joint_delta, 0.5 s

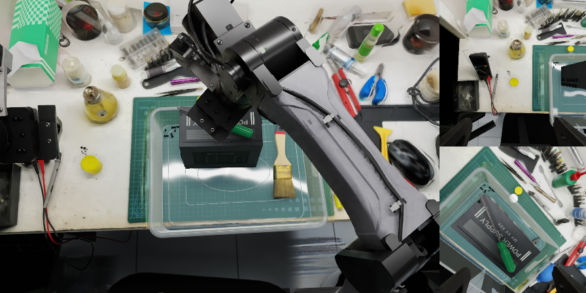R joints 34 107 117 -82 4 -14, 339 -10 239, 27 11 -96, 73 -68 13, 91. L joints 13 76 100 -85 6 12, 271 281 316, 47 2 -88, 1 -100 -2, 91. Camera 63 12 812, 33 -1 -94, -3 -100 0

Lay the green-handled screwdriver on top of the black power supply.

done
